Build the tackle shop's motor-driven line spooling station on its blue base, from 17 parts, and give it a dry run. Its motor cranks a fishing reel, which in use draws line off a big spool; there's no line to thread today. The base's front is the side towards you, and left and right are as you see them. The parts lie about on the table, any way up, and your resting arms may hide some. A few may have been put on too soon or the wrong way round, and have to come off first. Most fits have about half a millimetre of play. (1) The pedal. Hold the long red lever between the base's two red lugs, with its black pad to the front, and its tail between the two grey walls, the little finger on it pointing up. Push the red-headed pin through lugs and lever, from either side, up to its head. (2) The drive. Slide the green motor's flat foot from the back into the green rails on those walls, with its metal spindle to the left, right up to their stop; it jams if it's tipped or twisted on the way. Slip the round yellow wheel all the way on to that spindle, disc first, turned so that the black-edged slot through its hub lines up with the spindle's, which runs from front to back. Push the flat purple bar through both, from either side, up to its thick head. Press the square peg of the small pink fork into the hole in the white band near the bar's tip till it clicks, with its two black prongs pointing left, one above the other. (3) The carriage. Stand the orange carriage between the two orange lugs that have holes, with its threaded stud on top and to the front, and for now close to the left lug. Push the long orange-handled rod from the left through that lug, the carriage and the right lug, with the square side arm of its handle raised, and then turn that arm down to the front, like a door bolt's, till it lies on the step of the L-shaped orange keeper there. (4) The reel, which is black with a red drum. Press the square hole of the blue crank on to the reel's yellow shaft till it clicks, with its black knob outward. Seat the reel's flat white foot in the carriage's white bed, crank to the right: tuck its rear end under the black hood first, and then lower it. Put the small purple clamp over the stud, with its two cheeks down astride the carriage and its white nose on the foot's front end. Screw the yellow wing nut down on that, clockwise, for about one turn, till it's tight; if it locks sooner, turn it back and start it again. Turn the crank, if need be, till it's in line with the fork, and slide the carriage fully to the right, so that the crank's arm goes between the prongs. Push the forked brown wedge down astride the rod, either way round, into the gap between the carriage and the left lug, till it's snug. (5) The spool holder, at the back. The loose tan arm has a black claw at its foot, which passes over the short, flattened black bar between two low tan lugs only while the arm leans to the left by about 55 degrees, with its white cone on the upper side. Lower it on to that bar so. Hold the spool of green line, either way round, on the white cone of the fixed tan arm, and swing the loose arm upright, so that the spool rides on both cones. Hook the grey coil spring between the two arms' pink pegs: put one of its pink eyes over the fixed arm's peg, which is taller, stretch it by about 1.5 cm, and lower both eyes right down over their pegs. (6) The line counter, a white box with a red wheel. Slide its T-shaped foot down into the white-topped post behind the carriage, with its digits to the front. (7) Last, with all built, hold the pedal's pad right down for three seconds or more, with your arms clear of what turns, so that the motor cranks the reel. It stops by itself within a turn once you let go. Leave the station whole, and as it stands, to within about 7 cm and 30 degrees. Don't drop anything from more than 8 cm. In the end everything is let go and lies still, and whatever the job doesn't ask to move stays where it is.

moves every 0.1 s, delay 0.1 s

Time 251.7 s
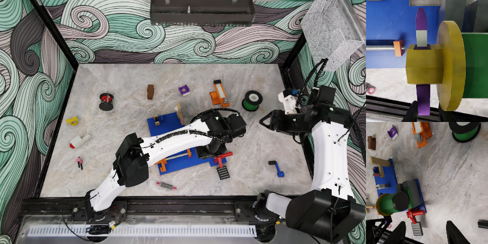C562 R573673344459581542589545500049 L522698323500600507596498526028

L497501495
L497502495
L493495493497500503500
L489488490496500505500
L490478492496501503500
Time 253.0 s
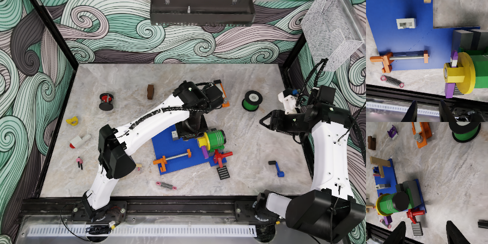C562 R573673344459581542589545500049 L505682333503600498597497522028

L459479493493507493500
L460478493494507491500
L460478491495507489500
L460480488494507489500
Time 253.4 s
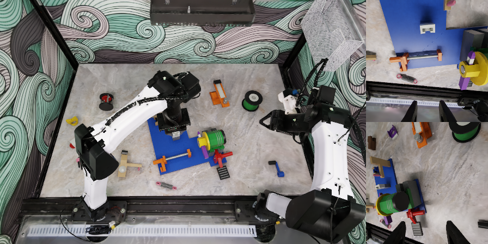C562 R573673344459581542589545500049 L491676334509599492598493519028

L461481486496507488500
L463483484497507488500
L463485481497508488500
L463487484501507487500
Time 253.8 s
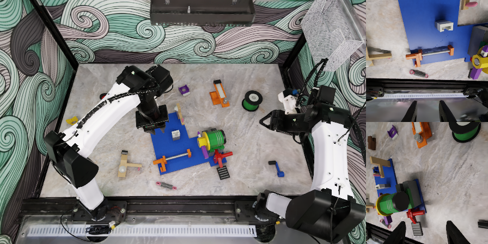C562 R573673344459581542589545500049 L475671333518598489597484516028

L462491486503506487500
L463494488505506487500
L466498495510505488500
L468503500513504489500
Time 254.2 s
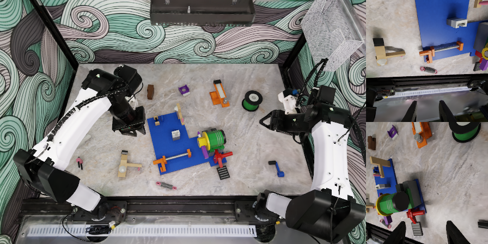C562 R573673344459581542589545500049 L461670330525596491596476516028

L468507503515503491500
L481504505512504492500
L482506507513503495500
L479509509515502496500
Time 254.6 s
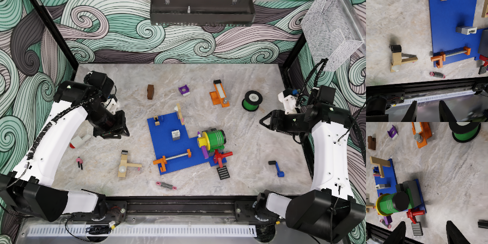C562 R573673344459581542589545500049 L449672330530596500594471515028

L470514508516499497500
L478508507514500498500
L479508508515501500500
L476511508516501502500
